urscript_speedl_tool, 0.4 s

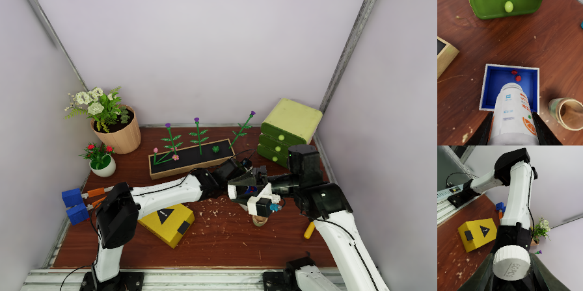R 32 521 276, -98 22 2, -16 -78 61, 40. L 66 757 418, 45 79 42, 71 -2 -71, 42. Camera 877, -1 77 64, 100 2 0

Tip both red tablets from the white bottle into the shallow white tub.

speedl(in_tool([0.000, 0.000, 0.000, 0.00, 0.00, 0.00]), a=5) # right
rq_move(172) # right
speedl(in_tool([-0.023, -0.002, -0.138, -0.46, 0.51, -0.19]), a=5) # left
rq_move(164) # left
